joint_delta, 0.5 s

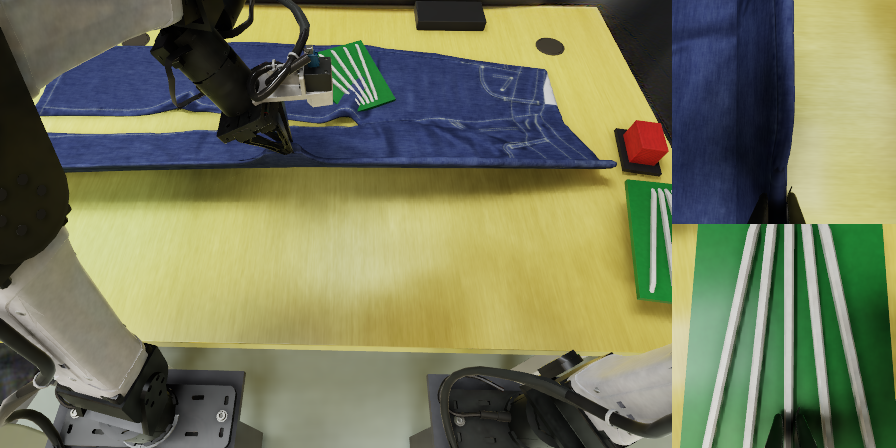R joints -63 83 51 -43 -20 -53, 182 -458 81, 42 -6 -91, -13 -99 0, 6. L joints -12 102 83 -66 28 75, 325 81 141, 0 -47 -88, -100 -3 1, 10. Camera -55 3 558, 52 1 -86, 2 -100 0

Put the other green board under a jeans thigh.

R585370379505526586494 L500500500500500500490
